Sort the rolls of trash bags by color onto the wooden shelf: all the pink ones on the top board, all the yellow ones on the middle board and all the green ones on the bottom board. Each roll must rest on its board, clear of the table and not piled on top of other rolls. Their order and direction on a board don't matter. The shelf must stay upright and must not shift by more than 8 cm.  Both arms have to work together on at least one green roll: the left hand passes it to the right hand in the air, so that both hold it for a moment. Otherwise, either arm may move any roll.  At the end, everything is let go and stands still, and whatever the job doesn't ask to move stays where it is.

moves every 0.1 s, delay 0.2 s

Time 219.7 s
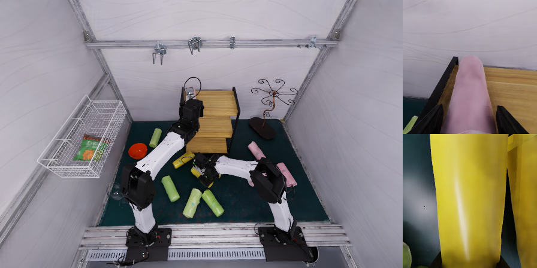C549 R505719349489599511571500570039 L485625414490511599599498510059

R501439502504493503490 L509506492498504503500
R505435504507486505490 L508507482498504503500
R505442503508486506490 L507507481498503502500
R506443508510483507490 L506501468
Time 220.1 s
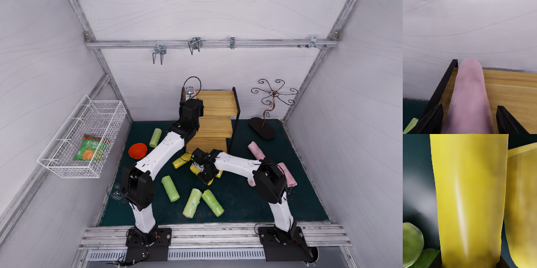C549 R505710350490599511568499573039 L485626414491511599600499509059

R507447512511480508490 L507491457
R506456511509483507490 L504490461
R507459512510481508490 L502488459
R508461512511479509490 L500493458
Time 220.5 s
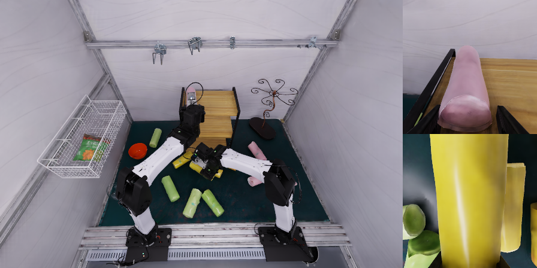C549 R507700353484598516556496583039 L488626404494512599600500506059

R506466509509482509490 L500501466
R506466511511480511490 L497505466497501500528
R504466513512477512490 L492511467495503500528
R505467514513473513490 L490522462491507501515
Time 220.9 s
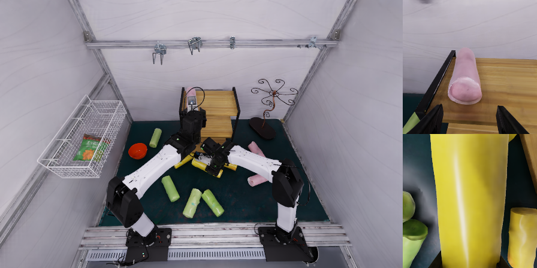C549 R511696356479596518542492590039 L488623395495510599600499505073

R504464516515472514490 L491525458490512501500
R502465513516471514490 L495531458488516501500
R499465510516471514490 L498537458487518501500
R495467506513476513490 L501534468488515501500
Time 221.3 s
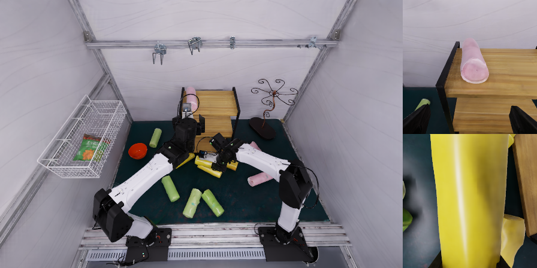C549 R517694361470593520522487597039 L484627384502516599600500498087

R495468505513477513490 L503537468487516502500
R496469503513477513490 L503539467487516502500
R497469501512479512490 L502539467487515502500
R497468500512479512490 L505539465487516502500
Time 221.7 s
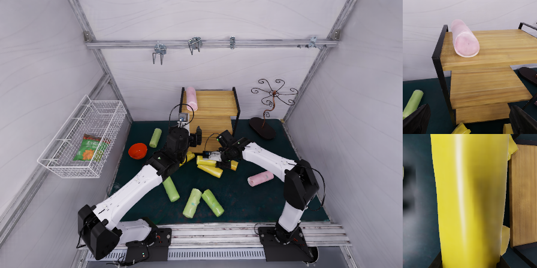C549 R519693364461590519503480598039 L484635374517525595598500483087

R496468499513479513490 L509539464488517502500
R497470497512479513490 L511542463487517503500
R498471496512480513490 L515541462488517504500
R497471495512480513490 L520539461489517505500
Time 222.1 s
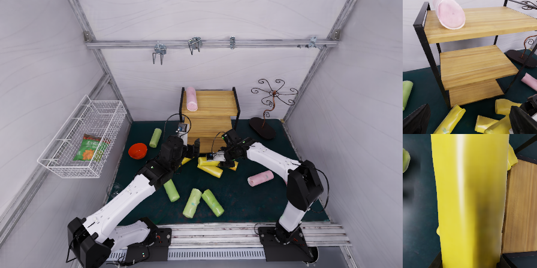C549 R521692364454587518488474596039 L485644365530534589595499469087

R497471494512479513490 L524540459489518505500
R495471494511483512490 L517533467491514505500
R495471493511483512490 L515532468491513505500
R496472491511482512490 L515533466492514506500
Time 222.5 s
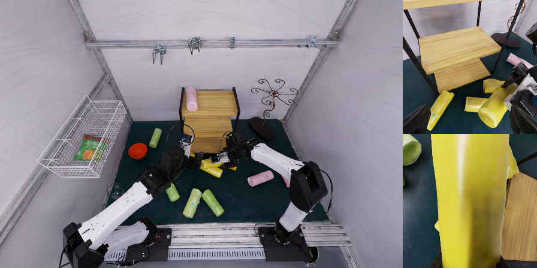C549 R523692364447584515475467591039 L491652355542542581589498455087

R497472490511482512490 L518536462491515506500
R497472491510485511490 L513532467492513506500
R496473490510485511490 L511529472493511506500
R495473490509486511490 L509527476494510505500
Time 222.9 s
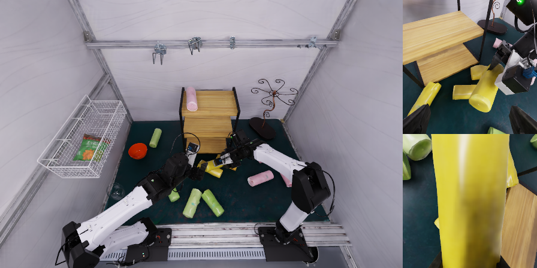C549 R524692363443581513465461585039 L496659346550548572583498444087

R496474490508488511490 L509526476494509506500
R496474491507489510490 L507524478494508505500
R496474491507490510490 L505520481495507505500
R495474492506492510490 L503521484495506505500
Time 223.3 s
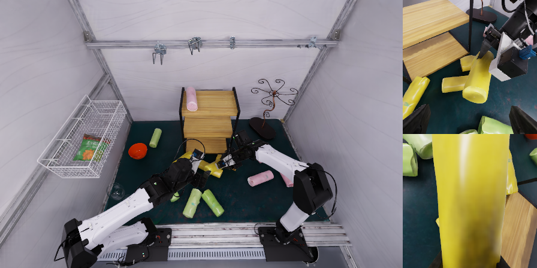C549 R524691361439579510458457580039 L500664341554552566578498438087

R496474492505493509490 L502521485495505505500
R495474492505493509490 L503521485495505505500
R496475493505493509490 L503521485495505505500
R496475492505493509490 L503521485495505505500
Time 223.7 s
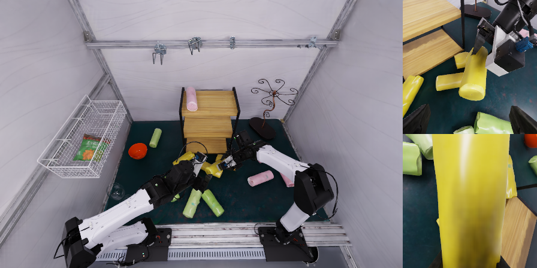C549 R525691361438578509455454576039 L501666339556553564576498435087

R496476492504494509490 L501520487496505504500
R496475493504496508490 L499518489496504504500
R495475493503496508490 L498515491497503504500
R496475494503497508490 L499512492497502503500
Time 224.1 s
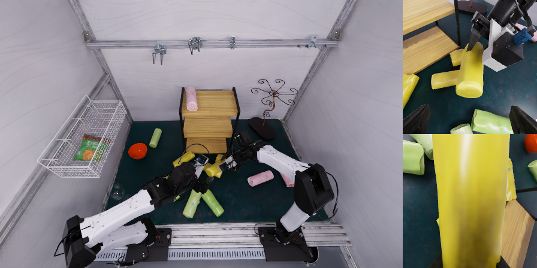C549 R525691360437577508453453574039 L502668337557555561574498433087

R495475494503497508490 L498511492497502503500
R496479495502498507490 L498512492497502503500
R497487496501498505490 L498511493498502503500
R498496498 L498508495498501502500
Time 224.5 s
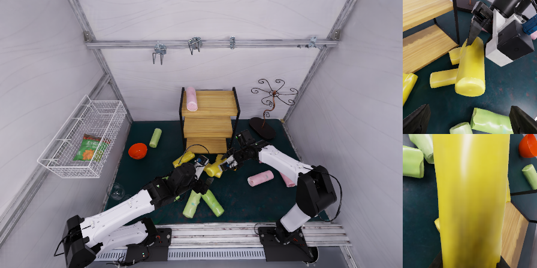C549 R524686359433573510454448572039 L502669337557556560574498432087

L499502497
hold
hold
R500502501 L500498500
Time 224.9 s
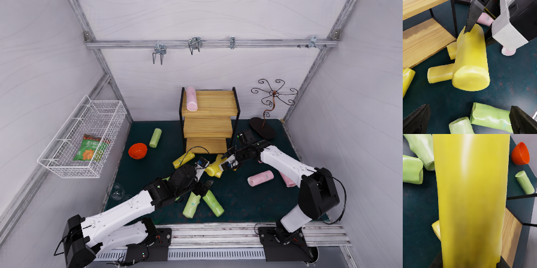C549 R524684359431571509454447571039 L502671335556559558573498432087

R500502501
R500502501
R500502501
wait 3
L510500512501501499500
L520501523501503498500
L523501527502503498500
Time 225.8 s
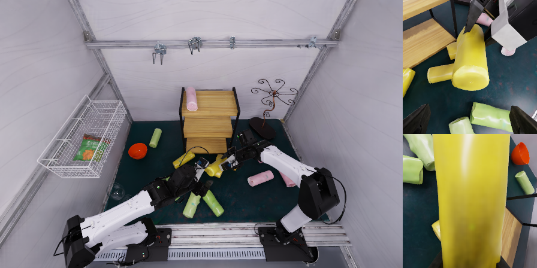C549 R523684359430571509454447571039 L502671335556559558573498432087

L526497530503502496500
L528491529505502495500
L526487526506501494500
L519489522505501495500
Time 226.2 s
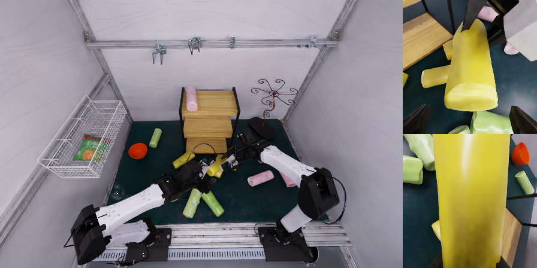C549 R523684359431571509454447572039 L508677342556562555571498430087

L511488515505500496460
L507486512504500496460
L505487510504500497460
L505488508503500497460
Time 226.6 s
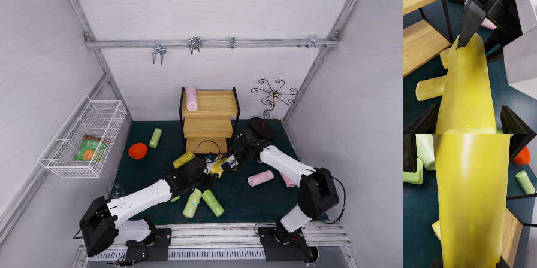C549 R523685359431571508454447572039 L512677345557560556571498430048

L505488508503500497460
L506488508503500497460
L505488507503500497460
L505489506503500497460
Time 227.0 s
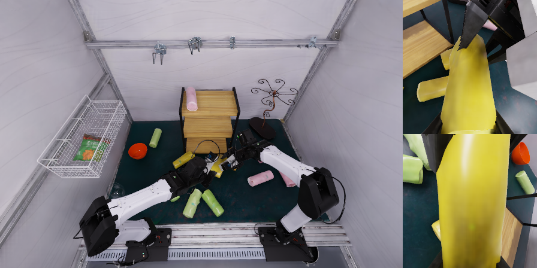C549 R524685359431571509455447572039 L512677346557560556571498429040

L504489505503499497490
L504489504503499497490
L503490504502499496490
L504490504502500496490
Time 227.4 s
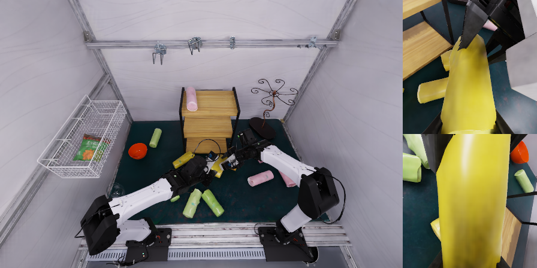C549 R524684360430571510455447572039 L512677346557560556571499429040

L504490503502500496490
L503490504503500497490
R500501498499500499540 L503491503502500497490
R500501498499500499540 L503491503502500497490
R502500498499500499533 L503492503502500497490
R504498499 L497507498
R512491498 L493513494497499503490
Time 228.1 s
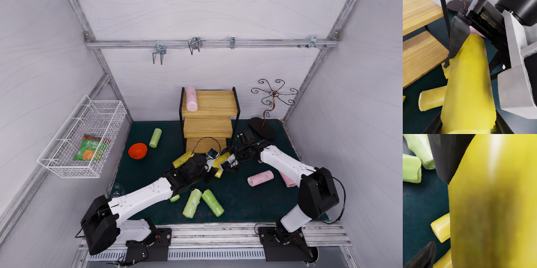C549 R523684359430571509455446571077 L515671348561554558570498429040

R519483497 L491512493497499503490
R528473496 L486510489497499503490
R535464495 L481509485497499504490
R532467493 L479511485497498505490
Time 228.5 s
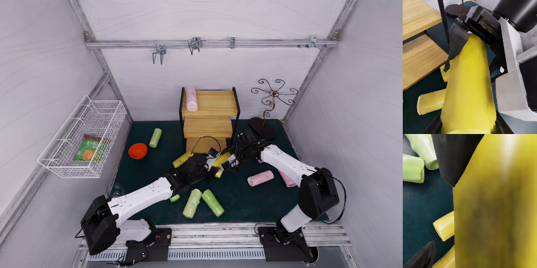C549 R526682359432572509454448572077 L515670347563553558569496428040

R530473490496502503500 L480514488497496507490
R530480489490505505500 L481520490496493508490
R531489492485511508500 L482522495497489509490
R529493495482514510500 L482519501498485508490
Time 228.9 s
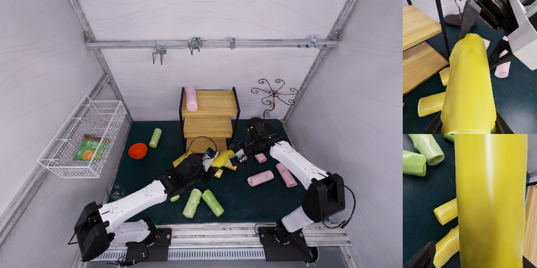C549 R535674360430571511458447574077 L514665344566548558568495426040

R520498497482515512500 L488517505500484507490
R514504498481515514500 L494515506501484505490
R511511501481516514500 L499512511502483504490
R509514506482516515500 L502509516503481503490
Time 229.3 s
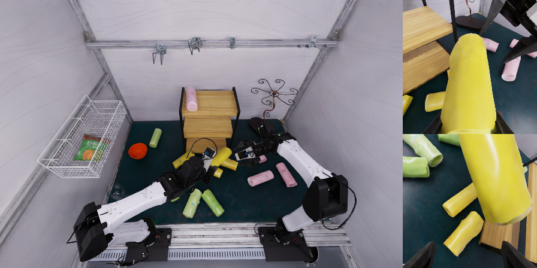C549 R544675361428568510475460588077 L512664346558546567577498436040

R508518510483517515500 L505504519505480502490
R507522513483517515500 L506499520507479501490
R507525515482518515500 L506497520508479500490
R507525516483518515500 L505498520508478500490
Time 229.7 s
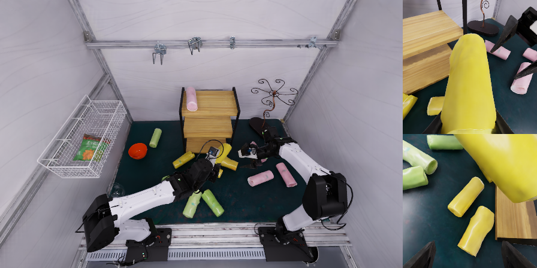C549 R547683362423563511495476597077 L517664352547542578586500449040

R507524517484518516500 L505499520508478500490
R507524517485518516500 L505499520508477500490
R507522517486517515500 L504501518507478500490
R506518516488515513500 L502502515507480501490
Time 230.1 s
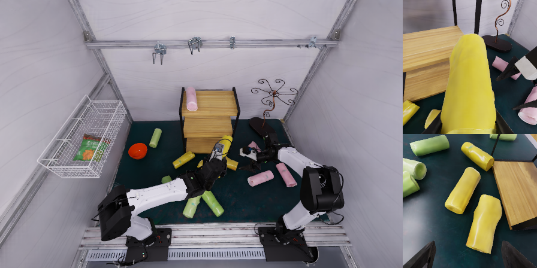C549 R549693365419557515515496599077 L522661359533532589594499465040

R505513514491513512500 L499504511505482502490
R504505511495508510500 L496507505503487504490
R504504509496507509500 L496508503502489505490
R504504508496506508500 L496510502501490506490
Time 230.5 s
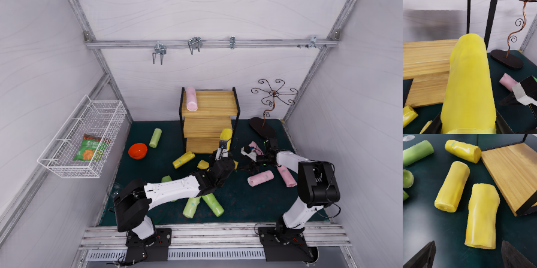C549 R551701369417553519529511595077 L525658364521524595598496480040

R504506505496506507500 L498512502501491506490
R504506504496505507500 L499515501500492507490
R504505503497505507500 L499516500500492507490
R505505504497504507500 L499515500500493507490
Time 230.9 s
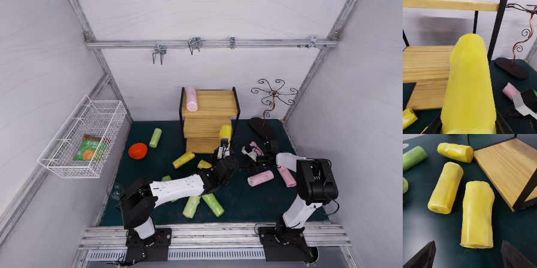C549 R552703370417551522534517592077 L526657366514519597599494486040

R505505503497504507500 L499514499500493507490
R504503503498503506500 L498514498499494507490
R503500501499502505500 L498515497498495508490
R502498501501501504500 L497516496497497509490
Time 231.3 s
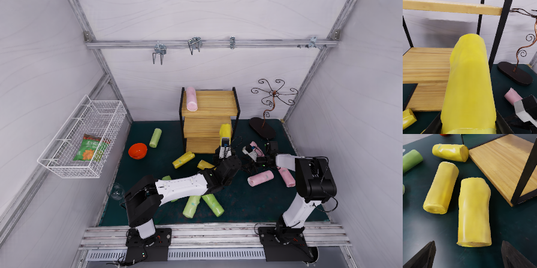C549 R553706372416550524538522590077 L526656368510516598599493491040

R502498500501500504500 L497518495497498509490
R502498499501500503500 L497519495496498509490
R502498499501500503500 L497520494496498510490
R501499499 L497519495496498510490
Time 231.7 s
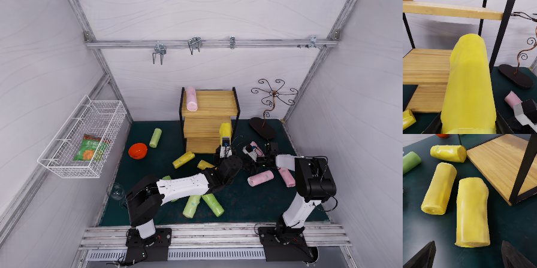C549 R553705372416549524539522589077 L527655368509516598599492493040

L497517497497499508490
L496512498498499506490
L497507499498499504490
L497505499499500503490
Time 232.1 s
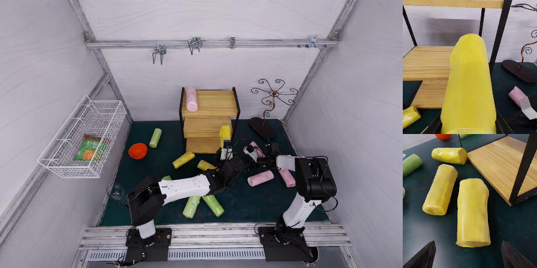C549 R553705372415547525538522590077 L526659367506518598600498494040

L498504499
hold
hold
hold
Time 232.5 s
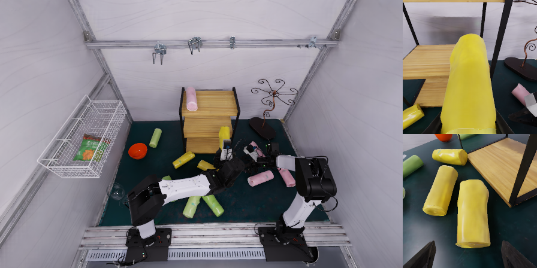C549 R553705372415546525538522590077 L526660366505519598600500494040

hold
L501498500
L501497500
L501497500
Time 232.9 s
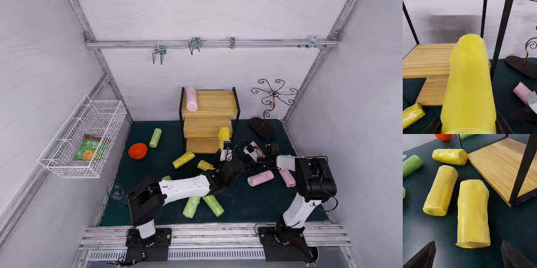C549 R553705372415546525538522590077 L525661366505520598600501494040

L501497500
L501498500
hold
hold
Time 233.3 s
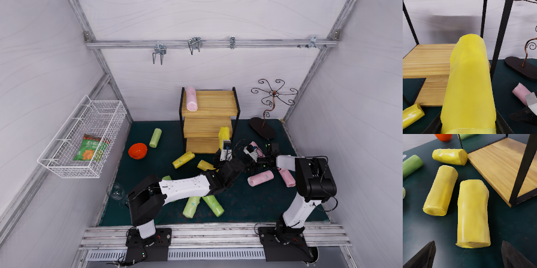C549 R553705372415546525538522590077 L526660366505519598600500494040

R491511505 L501497500495501500490
R482522509 L501496500491502500490
R480526512 L501494500489502500490
R477525511 L501498515492501499490
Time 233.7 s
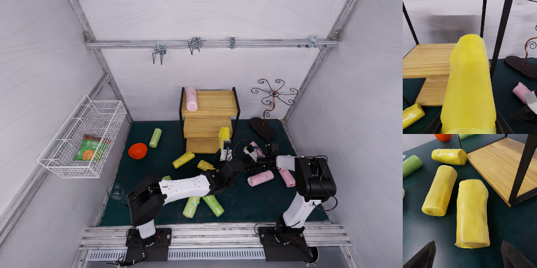C549 R552708373415546525539524589077 L526661366506522597600502493040

R478521513504502499500 L500506529494500500490
R482515512505502499500 L498510533496499500490
R488509510504502499500 L501511539497499501490
R494502510505502498500 L506506541
